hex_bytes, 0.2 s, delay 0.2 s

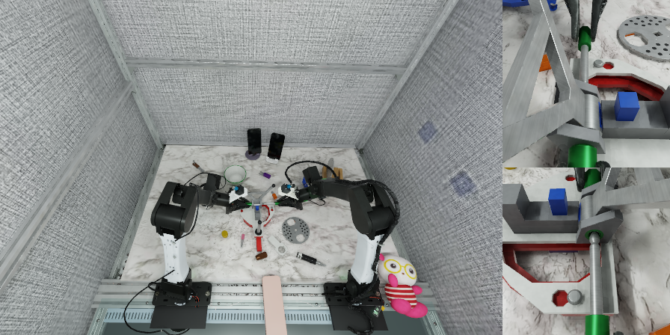R 152 836 452, -82 57 -3, -4 0 100, 13. L 0 837 445, 92 39 4, 5 0 -100, 17. Camera 882, 2 79 62, 100 -2 0

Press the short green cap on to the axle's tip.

80380080E800800800FFF800800800800800800FFF
